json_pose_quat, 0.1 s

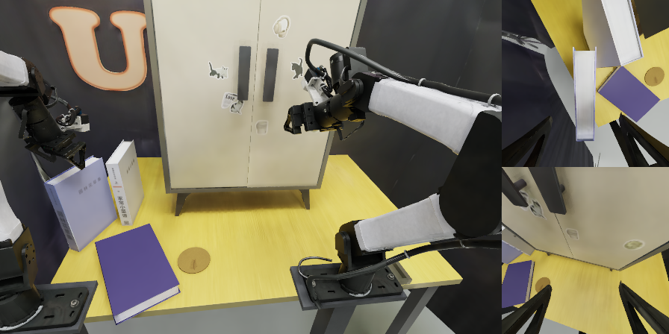R 302 -259 426, 78 21 -59, 26 -97 -1, 91. L 372 365 283, 22 -12 -97, -43 -90 1, 91. Camera -321 -18 683, 84 -15 -52, -14 -99 7
{"right": {"position": [0.302, -0.259, 0.426], "rotation": [0.062, -0.885, -0.115, -0.448], "gripper": 0.091}, "left": {"position": [0.372, 0.365, 0.283], "rotation": [0.034, 0.968, -0.218, 0.120], "gripper": 0.091}}

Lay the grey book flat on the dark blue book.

{"right": {"rotation": [0.061, -0.885, -0.115, -0.448], "gripper": 0.092}, "left": {"position": [0.378, 0.365, 0.259], "rotation": [0.029, 0.967, -0.219, 0.123], "gripper": 0.080}}
